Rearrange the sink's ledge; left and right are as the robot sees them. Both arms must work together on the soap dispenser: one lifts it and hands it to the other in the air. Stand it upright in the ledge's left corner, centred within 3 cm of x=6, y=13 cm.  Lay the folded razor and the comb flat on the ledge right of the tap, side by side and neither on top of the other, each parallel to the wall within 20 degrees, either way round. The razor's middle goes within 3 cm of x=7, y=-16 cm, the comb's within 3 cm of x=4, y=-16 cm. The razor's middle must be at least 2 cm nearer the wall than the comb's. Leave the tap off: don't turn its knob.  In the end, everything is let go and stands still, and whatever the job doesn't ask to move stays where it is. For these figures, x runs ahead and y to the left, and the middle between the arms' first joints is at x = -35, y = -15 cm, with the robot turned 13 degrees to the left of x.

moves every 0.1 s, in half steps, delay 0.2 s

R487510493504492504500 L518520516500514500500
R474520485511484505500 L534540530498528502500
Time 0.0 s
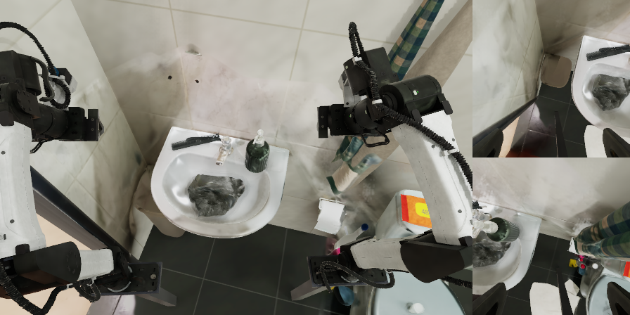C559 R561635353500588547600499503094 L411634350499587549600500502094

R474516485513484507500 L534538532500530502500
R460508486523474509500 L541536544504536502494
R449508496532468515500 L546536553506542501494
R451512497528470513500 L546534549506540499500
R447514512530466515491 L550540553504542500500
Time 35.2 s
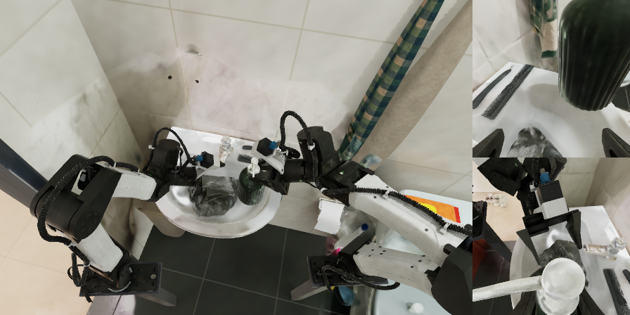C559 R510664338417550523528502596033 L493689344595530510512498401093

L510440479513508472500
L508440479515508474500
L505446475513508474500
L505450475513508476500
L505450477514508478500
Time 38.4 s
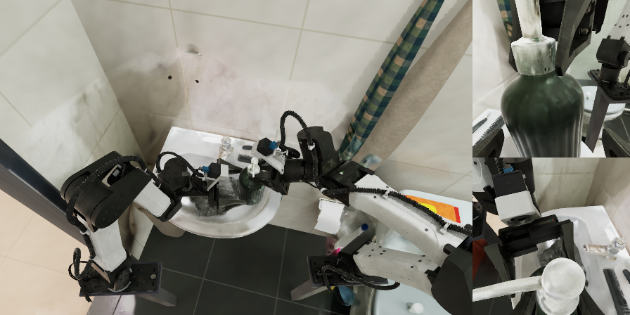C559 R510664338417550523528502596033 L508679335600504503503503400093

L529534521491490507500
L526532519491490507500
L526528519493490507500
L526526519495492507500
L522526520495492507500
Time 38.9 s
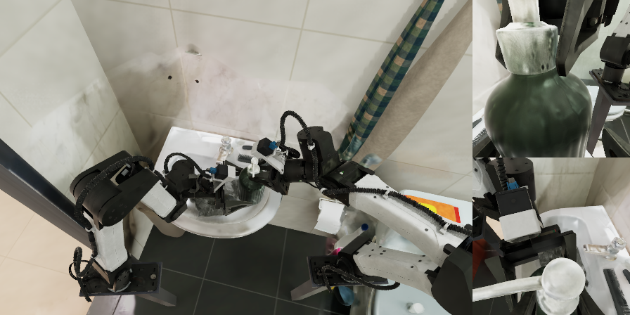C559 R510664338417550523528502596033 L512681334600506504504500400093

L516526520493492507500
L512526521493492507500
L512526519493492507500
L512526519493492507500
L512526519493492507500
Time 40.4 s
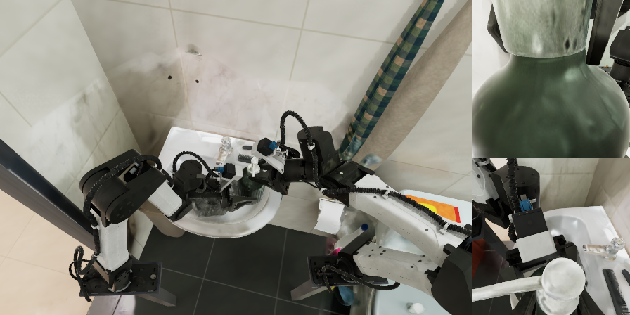C559 R510664338417550524528502596033 L515685336599510507507497400075

L498498502502498500460
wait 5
R500500498500500502526
R500500498500500502526
R500502498500500500522
R506514495495502494500 L502484496505504493490
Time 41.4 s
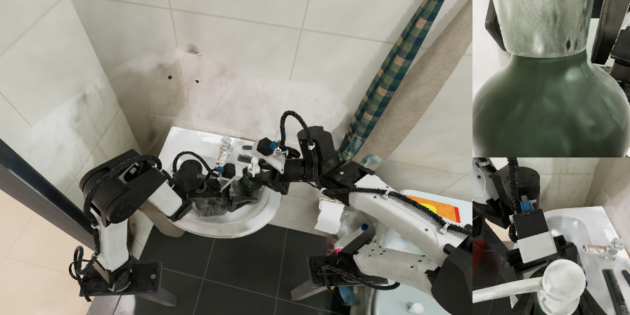C559 R510662338415548524527500596057 L515687337599512509510495401075

R507518495493502495500 L503476492509506491490
R508518497493502495500 L501476494509506491490
R523504491495502494500 L501476494509506491490
R539492488495502494500 L501478494507506493490
R554476482495500494500 L477476511507498493490
R560468479495498493500 L451478526506492495490
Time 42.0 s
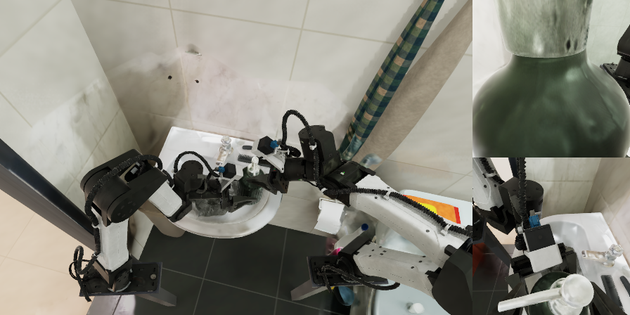C559 R511661338415547525528501596058 L514687338599512510511495401075

R548480476493496493500 L447480530506490495490
R539496473491494491500 L436472541507486495490
R533510472489494489500 L436458543511486493490
R534508476489494491500 L429454544513486492490
R526506481491494493500 L448452534513490492490
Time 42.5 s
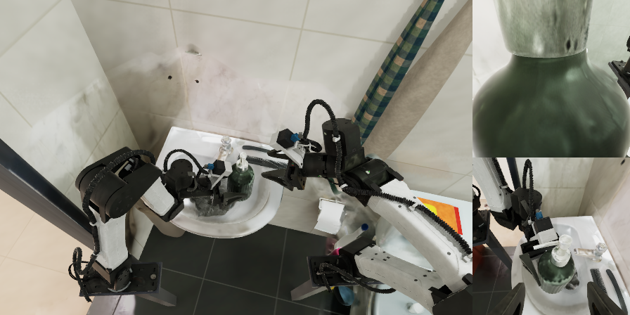C559 R519653337415546527530500595058 L504689343597514518519492402075

R516510484493494493500 L447456532513490492490
R508514485493494493500 L443460533511490495490
R507518487493496495500 L430462538509486495490
R507516489495496494500 L443464533510488497490
R505514489495498494500 L448468534510490497490
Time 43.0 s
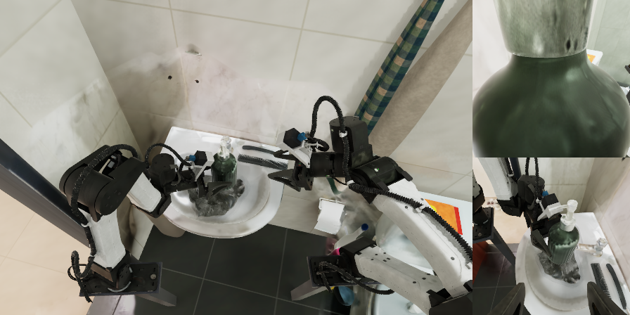C559 R522651335415547525529501596058 L491687352595512530531493405075

R505514491495498494500 L448472536510490499490
R504510496 L437476547508486499490
R502506498 L448476542506488499490
L453478546506488499490
L454480554506488499490
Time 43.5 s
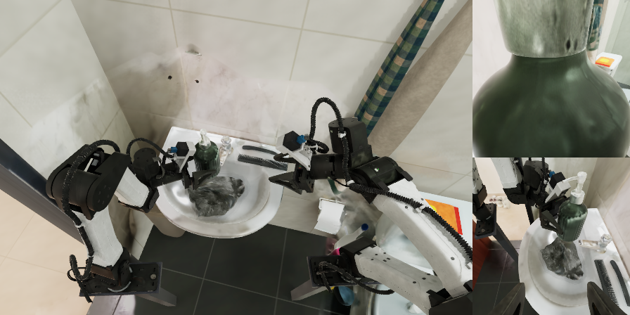C559 R523653334416550523527502596058 L479685361590511542543495410075

L445480569506484499490
L455484562504486500490
L459496565500484500490
L460510569496484500490
L451514582496478500490
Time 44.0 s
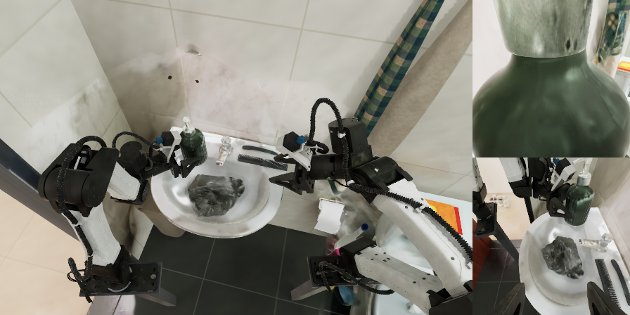C559 R523653334416550523527502596058 L471682370586508551551499414075

L456510571496480500490
L454508574496478500490
L451510582496476500490
L445514597496472500490
L451512580494474501490
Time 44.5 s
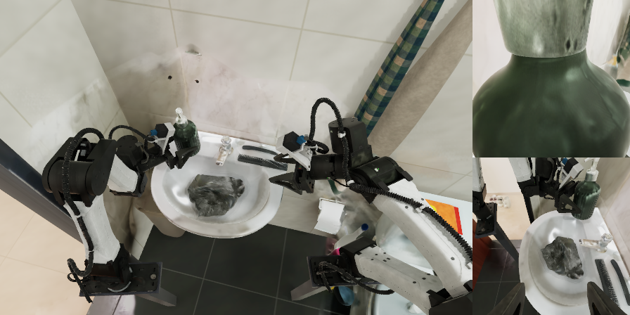C559 R523653334416550523527502596058 L464684380581507558558500419075

L454530570492474501490
L463544561492478499490
L465552560492480499490
L464540556496480500490
L467512550504482500490
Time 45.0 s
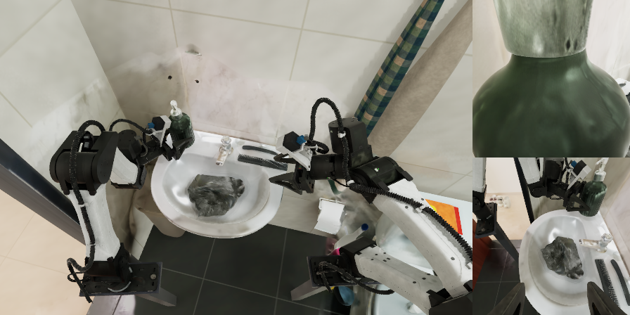C559 R523653334416550523527502596058 L459693390575511566566497425075

L475498543508486499490
L480496535510490499490
L483502528508492499490
L483502526508492499490
L483500528508492499490
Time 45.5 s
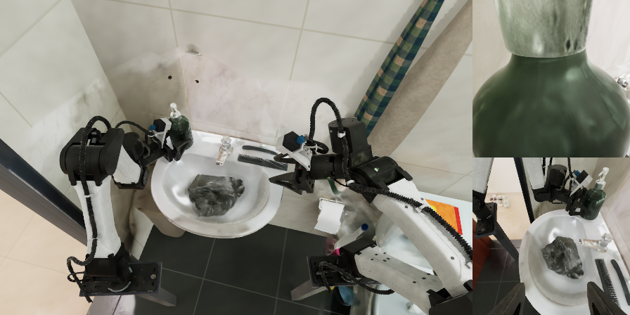C559 R523653334416550522527502596058 L457699393571513569570496428075

L483496528508492499490
L483496528508492499490
L483494526508492499490
L485494526506492499490
L485494524504492498490
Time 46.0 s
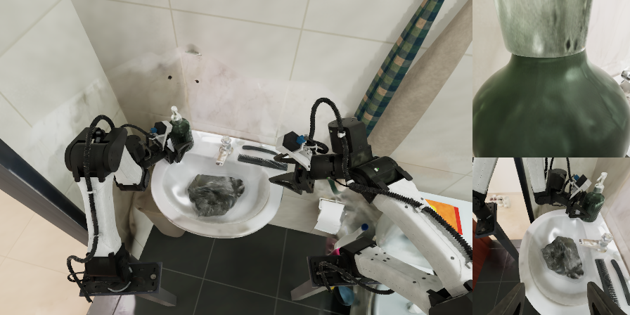C559 R523653334416550522527502596058 L457701394571511569570497428075

L485494524502492498490
L483494524502492498490
L483494524502492498490
L484494520502492498490
L489496513
